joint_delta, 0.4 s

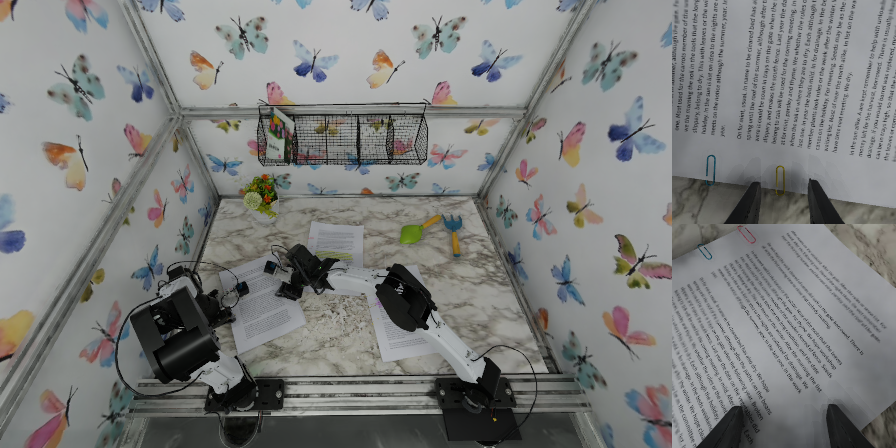R joints 56 148 115 -15 -18 -18, 317 248 15, 12 70 -70, 99 -16 0, 60. L joints 35 90 45 -47 18 93, 212 395 28, 16 -27 -95, -85 -53 1, 34. Camera -123 67 890, 63 -1 -78, -1 -100 0

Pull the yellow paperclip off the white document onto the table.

R500516467539504497499 L507522485534517497501
